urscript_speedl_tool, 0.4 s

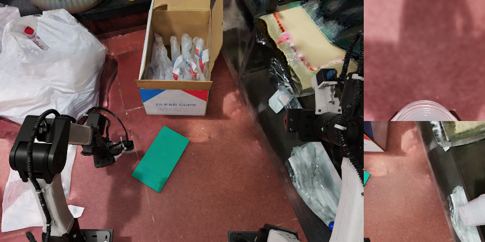R 291 588 251, 1 87 50, 100 -1 0, 94. L -277 1027 281, 11 99 -2, 26 -5 -96, 38. Camera 1055, 0 92 39, 100 0 0

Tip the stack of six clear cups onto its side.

speedl(in_tool([0.000, 0.000, 0.000, 0.00, 0.00, 0.00]), a=5) # right
rq_move(0) # right
speedl(in_tool([0.018, -0.002, 0.008, 0.02, -0.71, 0.01]), a=5) # left
rq_move(157) # left
